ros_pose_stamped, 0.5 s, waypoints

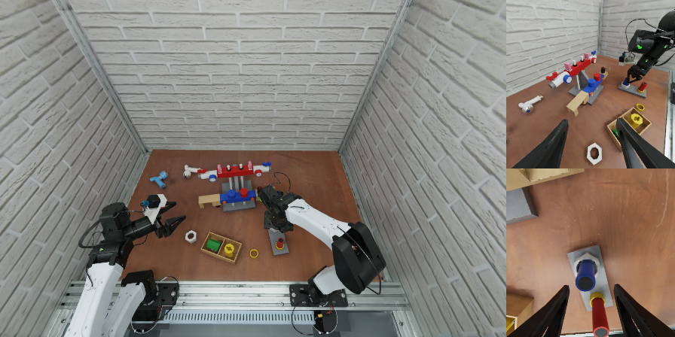R 238 -170 80, 21 -4 -98, -8 -100 2, 60. L 218 198 227, 63 -72 -28, -75 -66 -1, 64. Camera -140 -73 889, 64 1 -77, 1 -100 0
right_pose: {position: {x: 0.2383, y: -0.1699, z: 0.0798}, orientation: {x: 0.993, y: -0.040, z: 0.109, w: 0.014}}
right_gripper: {position: 0.0596}
left_pose: {position: {x: 0.2176, y: 0.1978, z: 0.2270}, orientation: {x: 0.725, y: -0.335, z: 0.550, w: 0.244}}
left_gripper: {position: 0.0637}

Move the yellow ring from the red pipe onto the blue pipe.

right_pose: {position: {x: 0.1724, y: -0.1818, z: 0.0753}, orientation: {x: 0.970, y: -0.244, z: -0.006, w: 0.000}}
left_pose: {position: {x: 0.2177, y: 0.1978, z: 0.2272}, orientation: {x: 0.725, y: -0.335, z: 0.550, w: 0.244}}
left_gripper: {position: 0.0638}
